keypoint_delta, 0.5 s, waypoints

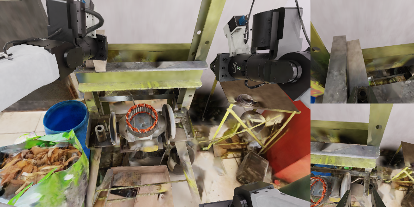R 201 287 408, -17 57 80, 98 0 21, 29. L -163 292 494, 4 41 91, 100 0 -4, 14. Camera 1374, 5 75 66, 100 -7 0

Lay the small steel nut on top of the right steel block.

R500500500495500499504500501 L499510498487502499515502498
